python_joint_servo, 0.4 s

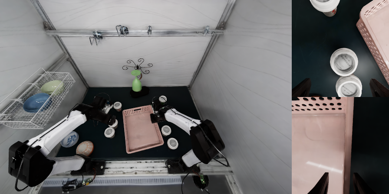R joints 28 92 58 -36 -1 17, 303 -136 83, 30 18 -94, 22 -97 -11, 43. L joints -20 78 61 -54 0 0, 277 209 143, 30 -10 -95, -33 -94 0, 94. Camera -66 -60 794, 65 -1 -76, -1 -100 0
right.servo_j([0.485, 1.610, 1.011, -0.622, -0.016, 0.299])
right.gripper.move(0.043)
left.servo_j([-0.342, 1.368, 1.062, -0.951, -0.003, 0.000])
left.gripper.move(0.094)

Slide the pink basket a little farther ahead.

right.servo_j([0.476, 1.611, 0.983, -0.599, -0.016, 0.283])
right.gripper.move(0.042)
